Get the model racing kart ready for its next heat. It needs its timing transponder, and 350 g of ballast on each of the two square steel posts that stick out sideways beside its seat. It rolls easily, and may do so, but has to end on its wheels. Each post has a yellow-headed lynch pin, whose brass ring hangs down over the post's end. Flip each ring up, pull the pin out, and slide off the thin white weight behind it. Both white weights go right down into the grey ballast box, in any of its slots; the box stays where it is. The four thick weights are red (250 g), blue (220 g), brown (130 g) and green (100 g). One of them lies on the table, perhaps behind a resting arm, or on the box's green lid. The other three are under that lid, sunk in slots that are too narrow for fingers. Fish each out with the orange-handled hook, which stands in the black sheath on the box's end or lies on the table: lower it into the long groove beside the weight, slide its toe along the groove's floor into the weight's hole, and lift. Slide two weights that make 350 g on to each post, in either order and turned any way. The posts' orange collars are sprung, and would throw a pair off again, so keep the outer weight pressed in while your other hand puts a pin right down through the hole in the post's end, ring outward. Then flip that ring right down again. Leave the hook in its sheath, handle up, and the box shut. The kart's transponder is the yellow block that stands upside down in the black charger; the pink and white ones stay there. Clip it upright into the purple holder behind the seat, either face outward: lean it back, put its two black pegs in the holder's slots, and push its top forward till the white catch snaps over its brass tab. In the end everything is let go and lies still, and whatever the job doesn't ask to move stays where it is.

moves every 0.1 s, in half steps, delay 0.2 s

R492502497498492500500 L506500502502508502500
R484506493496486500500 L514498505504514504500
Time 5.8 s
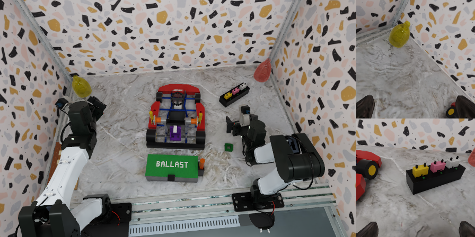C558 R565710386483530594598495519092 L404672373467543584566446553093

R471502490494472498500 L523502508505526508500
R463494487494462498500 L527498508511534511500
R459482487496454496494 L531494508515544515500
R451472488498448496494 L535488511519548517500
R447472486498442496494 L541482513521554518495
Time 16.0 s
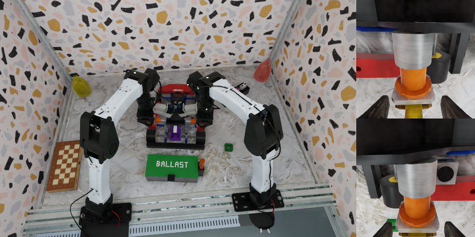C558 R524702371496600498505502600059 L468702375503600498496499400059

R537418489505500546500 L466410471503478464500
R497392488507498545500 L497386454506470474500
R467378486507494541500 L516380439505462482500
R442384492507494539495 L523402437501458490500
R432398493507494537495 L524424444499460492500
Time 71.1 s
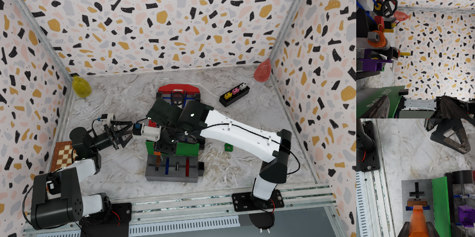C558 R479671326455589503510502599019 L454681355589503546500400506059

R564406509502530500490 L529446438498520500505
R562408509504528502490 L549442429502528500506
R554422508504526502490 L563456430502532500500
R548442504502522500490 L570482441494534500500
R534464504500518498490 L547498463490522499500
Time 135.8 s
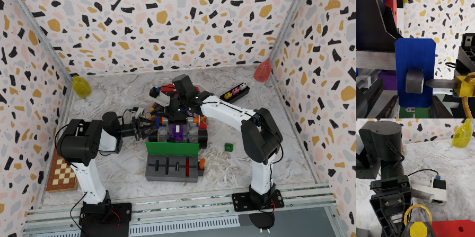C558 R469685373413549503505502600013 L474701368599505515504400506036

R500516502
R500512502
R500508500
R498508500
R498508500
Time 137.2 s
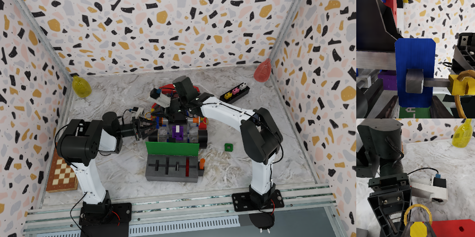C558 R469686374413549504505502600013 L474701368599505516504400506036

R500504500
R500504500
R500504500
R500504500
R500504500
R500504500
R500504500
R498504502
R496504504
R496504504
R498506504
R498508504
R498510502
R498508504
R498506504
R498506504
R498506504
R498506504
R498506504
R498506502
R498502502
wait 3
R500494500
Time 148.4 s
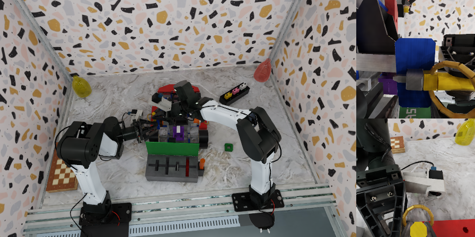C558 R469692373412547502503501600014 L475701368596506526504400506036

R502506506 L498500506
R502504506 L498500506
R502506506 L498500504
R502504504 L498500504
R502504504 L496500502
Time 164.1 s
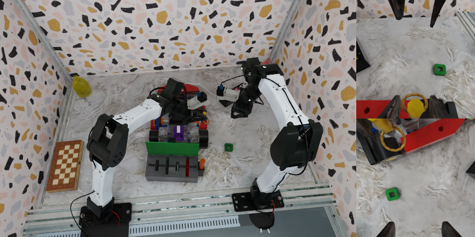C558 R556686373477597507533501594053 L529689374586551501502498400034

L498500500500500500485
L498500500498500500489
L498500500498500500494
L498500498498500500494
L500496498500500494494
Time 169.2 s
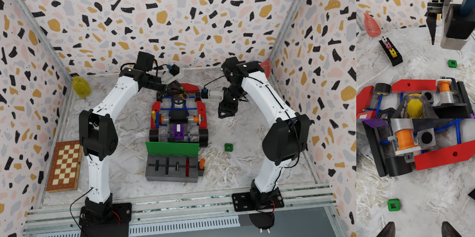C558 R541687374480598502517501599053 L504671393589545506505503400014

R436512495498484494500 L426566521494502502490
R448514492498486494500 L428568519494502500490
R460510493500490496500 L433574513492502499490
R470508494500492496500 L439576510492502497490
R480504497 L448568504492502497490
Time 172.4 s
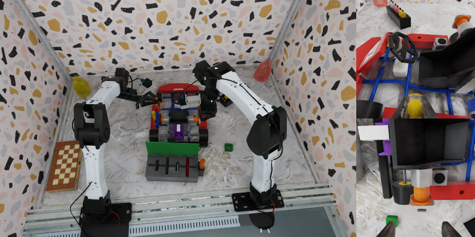C558 R523691373485599499500501600053 L476697401589545506508498400014

R491548507 L492514501
R491536507 L496512500
R494522504 L498508498
R494512504 L500506498
R494506502 L500506498
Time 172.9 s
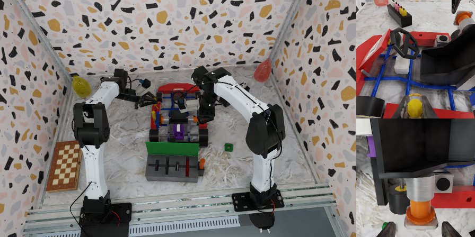C558 R522699374486599498500502600053 L474699401589545507508499400014

R496506500 L500504500
R498506498500498500491 L500504500
R498506498500498500491 L500504500
R498504498498498500482
R498502498500500500482
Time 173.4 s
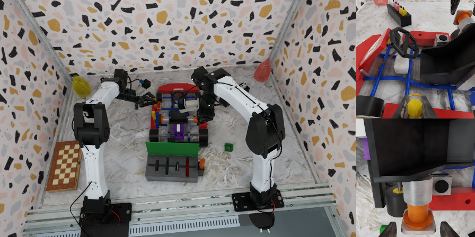C558 R522700374485599498500502600048 L474699401589545507508498400014

R500502500500500500482
R500502498498500500482
R500500498498500500491
R500500498498500500491
R508500499498498500491
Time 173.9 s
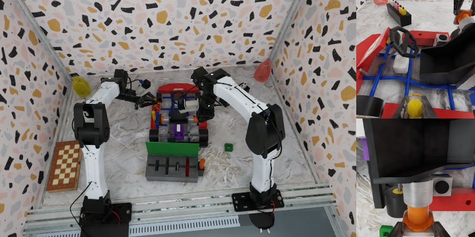C558 R522700374485599499500501600036 L474700401589545506508498400014

R518500499
R532502496
R543502491
R555482488496502498490
R565462485496504494490
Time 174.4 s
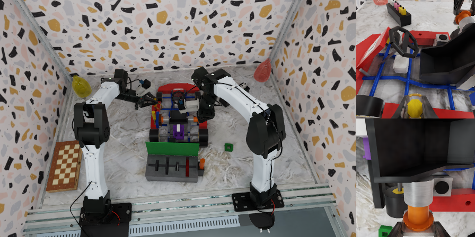C558 R522700374484599499499501600035 L474700401589545506508498400014

R555442462496504494490
R538422445500504496490
R523408435506504500490
R509408426506506500490
R498418420504506500490
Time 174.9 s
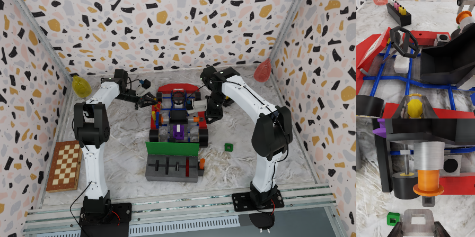C558 R530696370486599495501505600035 L474700401589545506508498400014

R492430421502508498490
R486438423502510498490
R479440426504512498490
R475440430504512500490
R469442432506512502490
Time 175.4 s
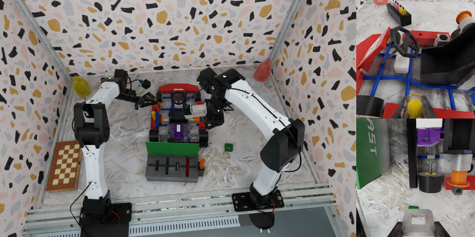C558 R526684356486599496500504600035 L474700401589545506508498400014

R463446435508512505490
R460450439510512505490
R454458442510512507490
R450466448510514507490
R446474450509514509490
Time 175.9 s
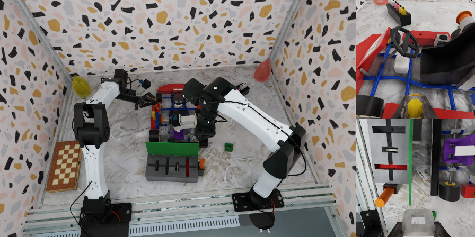C558 R516679341487599495500505600035 L474700401589545506508498400014

R441486458509514509490
R434500467509512511490
R430512475509512511490
R431534485507512509490
R432552491506510504490
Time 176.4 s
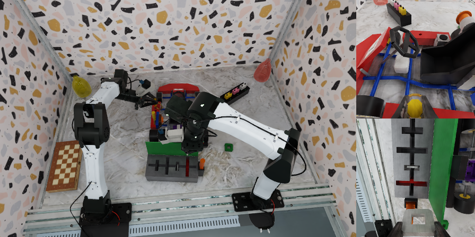C558 R507679329487599497500503600035 L474700401589545506508498400014

R434558495506510504490
R436558503506508506490
R443554508507508509490
R451548512507508509490
R461534513507508509490
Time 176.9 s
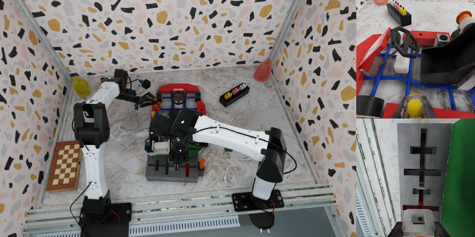C558 R495690323488599497501503600035 L474699401589545506508498400014

R465526513505506508490
R471522514505506508490
R475520512506504506490
R477518510506504504490
R479514511506504504490
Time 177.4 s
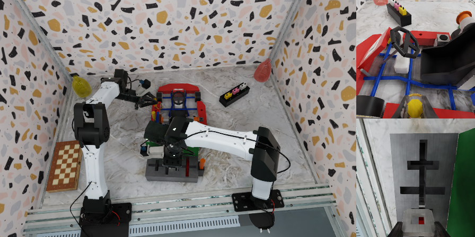C558 R490700323487599498503503600035 L474699401589545506508498400014

R483510511504504504490
R485510511504504504490
R487512511504504504490
R487512509
R489506509
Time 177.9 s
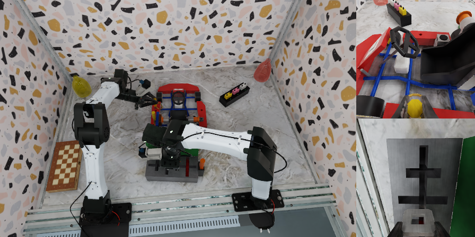C558 R488703323487599498503502600035 L474699401589545506508498400014

R489500509504502504490
R489498509
R491496509
R491496507
R491496507
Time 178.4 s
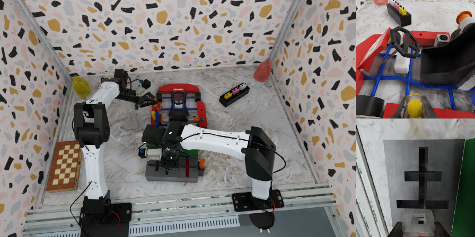C558 R487705324487599498504502600035 L474699401589545506508498400014

R493496508
R496496506
R496496506
R498498504
R498498502
hold
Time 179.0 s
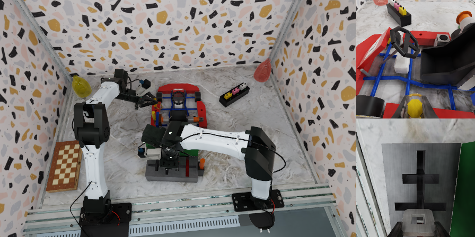C558 R486705324486599499504501600035 L474699401589545506508498400014

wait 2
R498502502 L500500496
R498506504 L500500494500498500490
R498516506 L498500494
R500524506 L501500492
R502536502 L500494494
R506544498 L500494496
R506540498 L500492494
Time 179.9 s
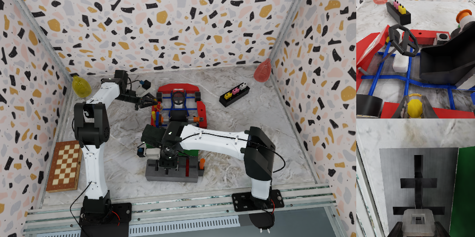C558 R485706325484599500504500600035 L474700401589545506508497400014

R506532500 L500490496
R502520502 L500486498
R502514502 L500482500
R502508500500498500516 L500482500
R506510500498498498516 L500488500
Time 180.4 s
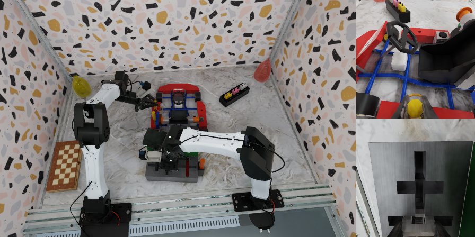C558 R486711325485599500504501600035 L474702400589545506509495401014

R506510498498498498512
R508510499 L500504500
R508510497 L500506500
R506506498 L500506500
R504496498 L500506500
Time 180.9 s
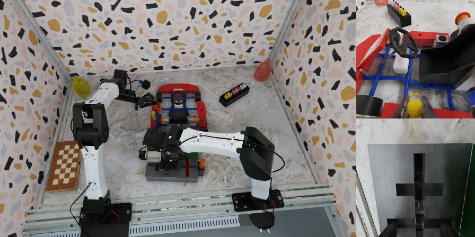C558 R486712325485599500504501600050 L474699400589545507509498400014

R508488497498500496500 L500504500
R506482496 L500506500
R506476498 L500506500
R502470498 L500506500
R498468500 L500504500
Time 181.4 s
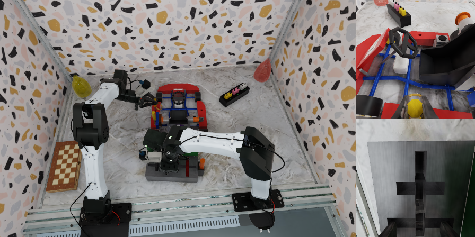C558 R486712324486599500504501600050 L474699400589545507509498400014

R496468502500500502500 L500504500
R496470502 L500504500
R498476502 L500504500
R498480502 L500504500
R498482502 L500504500
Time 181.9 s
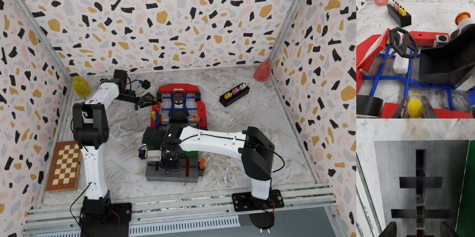C558 R486709324487599499504501600050 L474699400589545507509498400014

R496482502 L500504500
R496482502
R496482502
R496486502
R498490500
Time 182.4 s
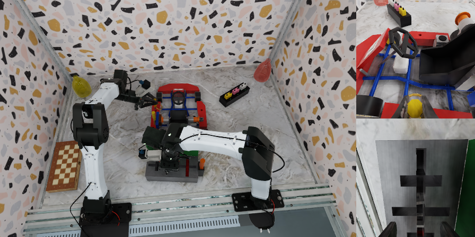C558 R486708324487599499504501600050 L474699400589545507509498400014

R500492500
R500494500
R498496500
R498496500
R498496498
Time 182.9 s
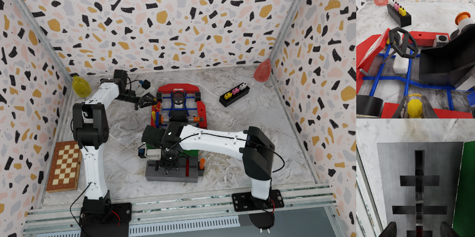C558 R486707325486599499504501600050 L474699400589545507509498400014

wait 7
L500504502
L500510502
L500516502
L500518502
L500514502
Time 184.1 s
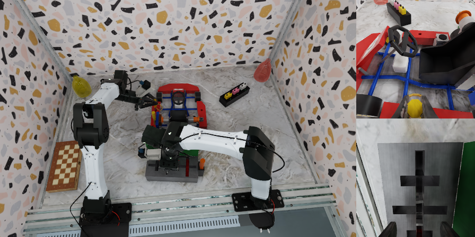C558 R486707325486599499504501600050 L474700400589545507509497400014

L500516500
L500518498
L500518498
L500516496
L500514496
